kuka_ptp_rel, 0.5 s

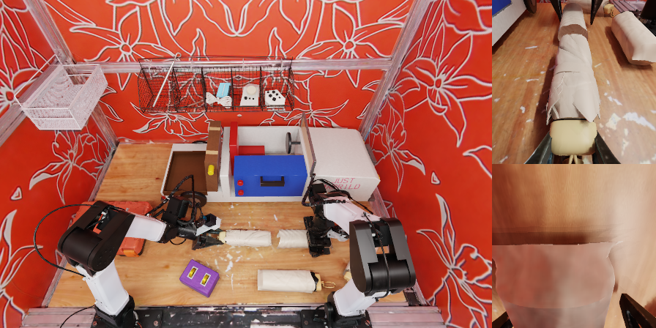R joints 5 91 50 -51 -3 95, 238 -275 19, -5 4 -100, -100 0 5, 86. L joints -24 105 37 14 56 47, 253 43 34, -3 -89 -45, -100 2 2, 34. Camera -127 -54 874, 65 1 -76, 0 -100 -1

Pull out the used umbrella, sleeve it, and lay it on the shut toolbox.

R: PTP_REL {A1 0.00, A2 -0.01, A3 0.16, A4 0.08, A5 -0.04, A6 -0.05}
R: GRIP(86.9)
L: GRIP(0.0)
